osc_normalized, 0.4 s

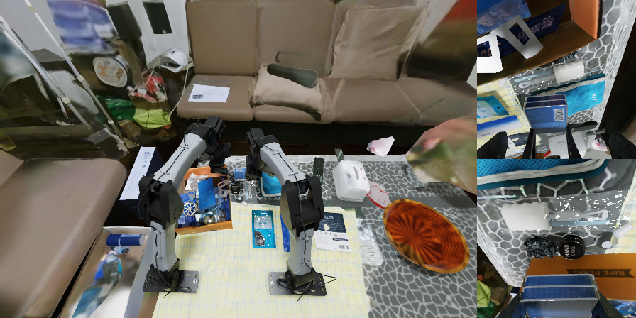R 401 -64 145, 17 24 -95, -98 9 -15, 55. L 414 33 199, 18 -34 -92, 97 -11 23, 88. Camera -89 -45 838, 64 4 -77, 2 -100 -3

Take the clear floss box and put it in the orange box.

[0.001, 0.000, 0.001, -0.004, 0.004, -0.005, 0.17, 0.003, -0.053, -0.042, -0.004, 0.001, 0.010, -0.90]
